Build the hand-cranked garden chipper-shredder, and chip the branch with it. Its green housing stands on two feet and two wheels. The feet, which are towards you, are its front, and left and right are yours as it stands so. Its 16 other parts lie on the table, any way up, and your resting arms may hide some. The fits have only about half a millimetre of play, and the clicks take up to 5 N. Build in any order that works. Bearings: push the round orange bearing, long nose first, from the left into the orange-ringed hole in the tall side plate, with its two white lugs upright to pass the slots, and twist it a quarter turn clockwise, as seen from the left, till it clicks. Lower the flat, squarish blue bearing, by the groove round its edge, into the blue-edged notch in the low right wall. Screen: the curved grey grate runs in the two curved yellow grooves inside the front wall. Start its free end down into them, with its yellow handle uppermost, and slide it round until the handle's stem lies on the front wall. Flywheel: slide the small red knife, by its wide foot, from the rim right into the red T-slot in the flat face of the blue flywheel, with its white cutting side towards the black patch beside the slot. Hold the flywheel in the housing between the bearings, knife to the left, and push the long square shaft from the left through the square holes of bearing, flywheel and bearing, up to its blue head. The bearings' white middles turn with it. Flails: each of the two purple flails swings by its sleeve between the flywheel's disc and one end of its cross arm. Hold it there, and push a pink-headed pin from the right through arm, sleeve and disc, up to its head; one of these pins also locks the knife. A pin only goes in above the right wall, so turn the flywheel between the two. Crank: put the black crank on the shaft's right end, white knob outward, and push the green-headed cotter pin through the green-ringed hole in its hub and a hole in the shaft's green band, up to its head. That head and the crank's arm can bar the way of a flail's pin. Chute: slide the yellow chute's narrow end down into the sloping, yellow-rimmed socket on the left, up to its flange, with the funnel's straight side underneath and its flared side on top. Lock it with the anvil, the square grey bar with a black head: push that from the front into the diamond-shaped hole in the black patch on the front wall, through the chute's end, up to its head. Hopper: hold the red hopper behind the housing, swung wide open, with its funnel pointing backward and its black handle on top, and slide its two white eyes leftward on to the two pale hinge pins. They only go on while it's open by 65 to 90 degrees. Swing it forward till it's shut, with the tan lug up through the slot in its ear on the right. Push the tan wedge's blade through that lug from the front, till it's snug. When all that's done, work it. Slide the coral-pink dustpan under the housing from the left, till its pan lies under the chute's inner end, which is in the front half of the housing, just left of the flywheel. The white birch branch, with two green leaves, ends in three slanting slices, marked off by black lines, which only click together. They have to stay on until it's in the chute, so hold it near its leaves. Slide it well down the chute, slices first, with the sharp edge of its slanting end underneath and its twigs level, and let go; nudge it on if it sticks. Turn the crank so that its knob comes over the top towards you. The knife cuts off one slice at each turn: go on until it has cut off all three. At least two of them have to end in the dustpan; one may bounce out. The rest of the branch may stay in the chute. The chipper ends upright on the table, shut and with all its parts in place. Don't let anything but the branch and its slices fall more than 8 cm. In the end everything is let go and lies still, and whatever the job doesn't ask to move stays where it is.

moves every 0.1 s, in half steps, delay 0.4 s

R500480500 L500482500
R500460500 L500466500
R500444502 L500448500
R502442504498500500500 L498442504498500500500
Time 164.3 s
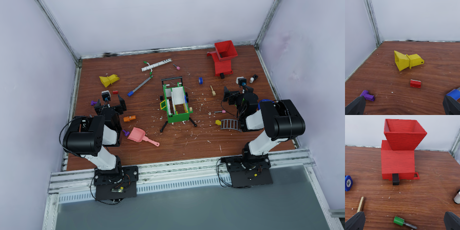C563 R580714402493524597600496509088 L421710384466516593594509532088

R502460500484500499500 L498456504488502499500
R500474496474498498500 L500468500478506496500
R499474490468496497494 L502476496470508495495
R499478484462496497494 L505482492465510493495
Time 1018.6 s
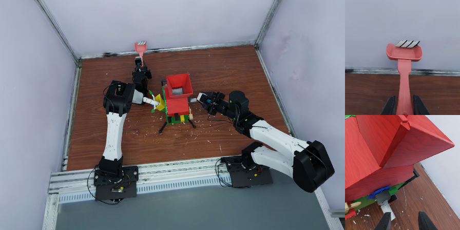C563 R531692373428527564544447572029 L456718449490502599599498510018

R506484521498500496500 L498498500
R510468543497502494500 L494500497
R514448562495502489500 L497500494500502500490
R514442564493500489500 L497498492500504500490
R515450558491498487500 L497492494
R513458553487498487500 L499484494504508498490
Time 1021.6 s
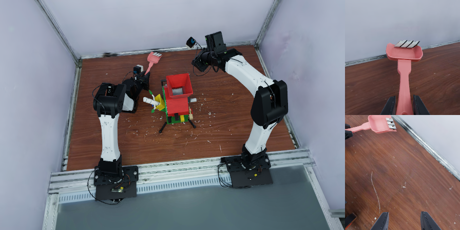C563 R528691422460570559569480570034 L466721433541507591591497459018

R472572540489528507500 L529504487502528502490
R474552544495524508500 L535508487500530502490
R476538546499518506500 L541512488500532502490
R483520537501512506500 L545516488498532502490
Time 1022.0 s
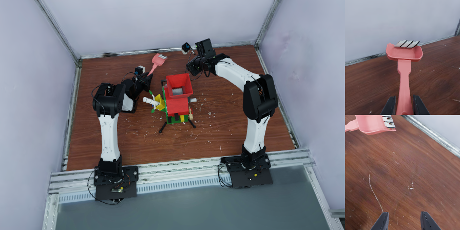C563 R523707426467575557577487562034 L471721430553507585585498448018

R488512523502508504500 L547524488496532504490
R493504509 L545534488494530503490
R493500509 L547540486491530505490
R493502507 L546546484489528505490
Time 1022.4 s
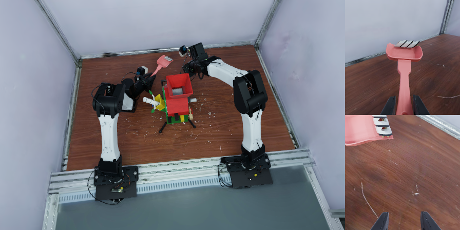C563 R520714432470576558583491555034 L476719428563505577578499437018

R493502507 L542552484489524505490
R493504505 L529552487490518503490
R494506501 L525552490490516503490
R498506500 L523548492490514503490
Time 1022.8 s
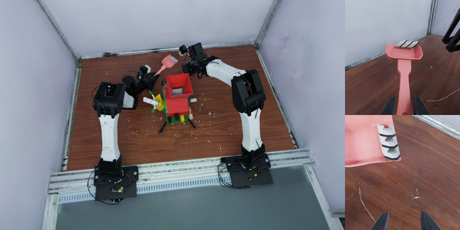C563 R520715432471576558584491554034 L482718427572505569569501428018

L521544494490512503490
L523542492490512503490
L523542492490512503490
L521542492492512501490
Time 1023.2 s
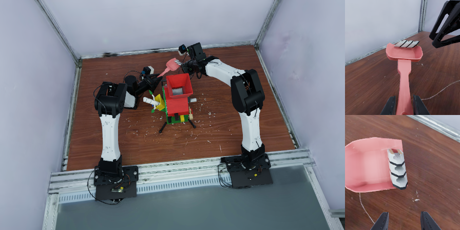C563 R519715433471575559584491553034 L485720426576507565565501424018

L519542494492512501490
L514542495492510501490
L512540495492508501490
L511538495492508501490
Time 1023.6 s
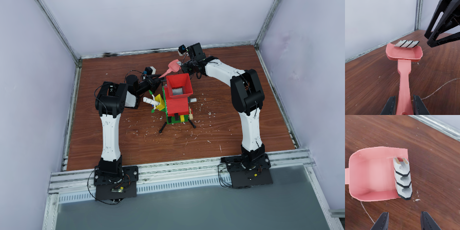C563 R519715433471575559584491553034 L488720425578508562562501421018

L510538497492506501490
L510538497492506501490
L508538499492506501490
L506534497492504501490
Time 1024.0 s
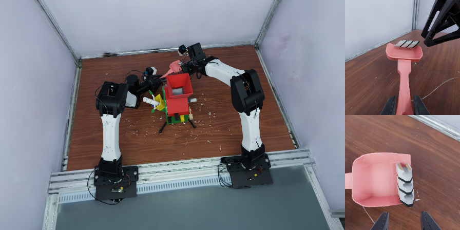C563 R519715433471575559584491553034 L488721424580509560560501420018

L502522496494502501490
L502506498
hold
hold
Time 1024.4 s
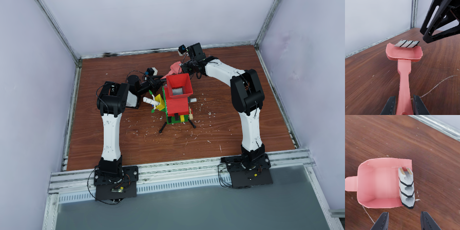C563 R519715433471575559584491553034 L489725424581511558559499419018

hold
hold
hold
R499510510500498500500
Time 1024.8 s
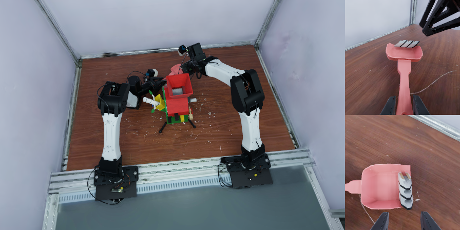C563 R519715433471575559584491553034 L490726424581512558558498419018

R498520520
R496518518500496500500
R495520516500494500500
R497514516502492500500
R496510520502492500500
R497506516502494500500
R497506512502494500500
R497508510502494502500
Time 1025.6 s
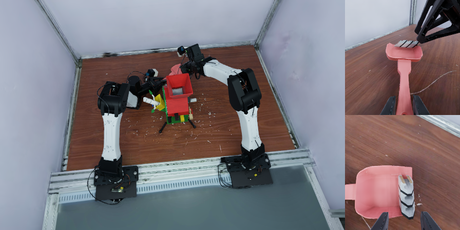C563 R518719435471576558584491554034 L490726424581512558558498419018

R497510512502494502500
R497512514500494502500
R497508512500494502500
R497502508
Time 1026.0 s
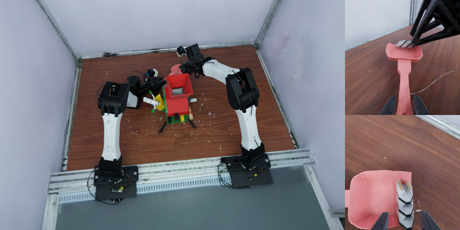C563 R517721437470575558583490555034 L490726424581512558558498419018

R500498504
hold
hold
hold
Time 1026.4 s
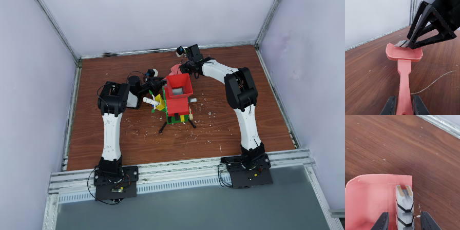C563 R517723439469575558582491556034 L490726424581512558558498419018

hold
hold
hold
hold
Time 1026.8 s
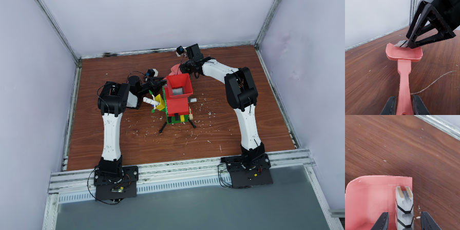C563 R517722439468575558582491557034 L490726424581512558558498419018

hold
R500502500496500504500
R500502502489498509500
R498504500480496516500
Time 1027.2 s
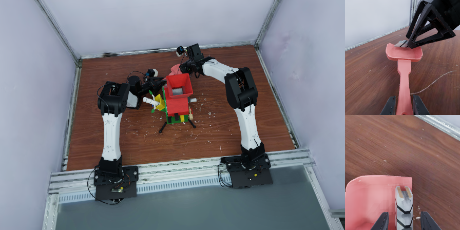C563 R517722439467575557581491558034 L490726424581512558558498419018

R500508496474496520500
R501514488468496523496
R498518482464496525500
R494520477466496521500
R494518477468496517500
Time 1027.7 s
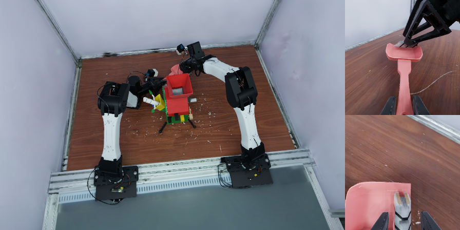C563 R516721442461575554580498559034 L490726424581512558558498419018

R492516475475496514500
R492514479479498510500
R492516479483498507500
R489516483488500503500
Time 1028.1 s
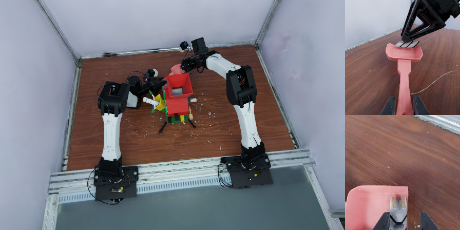C563 R516722443453576545579514560031 L490726424581512558558498419018

R491516483490500501500
R493512483490500501500
R495510486490500501500
R495510486492500501500
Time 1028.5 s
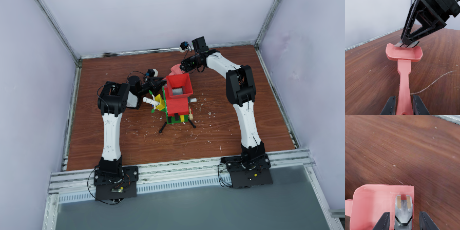C563 R515723442449576540577520561031 L490726424581512558558498419018

R495510486492500501500
R495510484492502499500
R497510486492502499500
R499510488494502499500
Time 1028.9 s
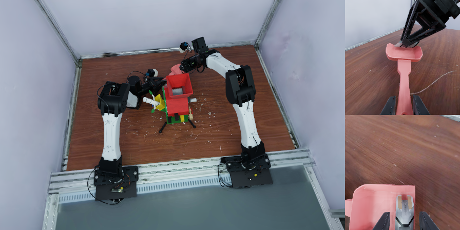C563 R515723442448576540577520561031 L490726424581512558558498419018

R501508492
R501506494
R501504494
R500502496
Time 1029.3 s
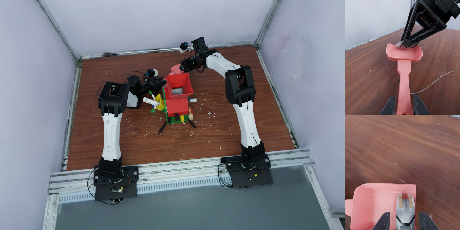C563 R515723441449577539577522559031 L490726424581512558558498419018

hold
R498496500
R498494500
R498494500
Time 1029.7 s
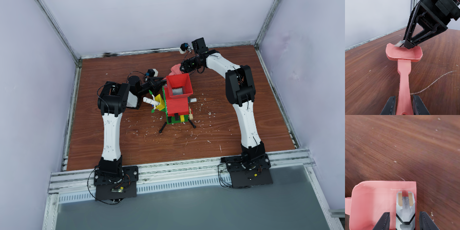C563 R515725440449577538578523559031 L490726424581512558558498419018

R498494500
R498494502
R498494502
R500494502
R500494502
R503490506502500500495
R507488509502500500495
R507488509
R505488507
R503488506
R503488506
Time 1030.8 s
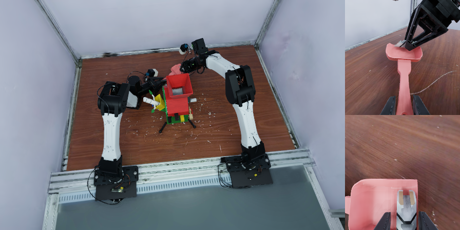C563 R515725440449578537578523559027 L490726424581512558558498419018

R503488506
R503488506
R501488506
R500492504
R500494504 L500504500
R500498504 L500506500
R500498504 L500506500
